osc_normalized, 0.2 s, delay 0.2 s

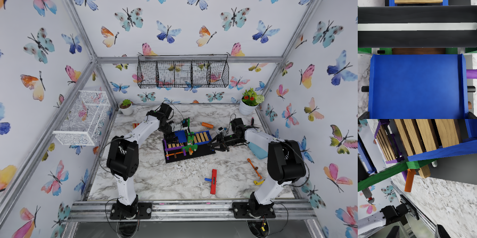R 306 -119 114, -1 86 -51, -26 -49 -83, 34. L 362 84 126, 9 -46 -88, -98 -20 0, 82. Camera -117 68 881, 63 0 -78, -1 -100 0

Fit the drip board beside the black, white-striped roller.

[0.000, 0.000, 0.000, 0.000, 0.000, 0.000, 0.27, 0.006, -0.021, -0.002, 0.000, 0.000, 0.000, 0.13]
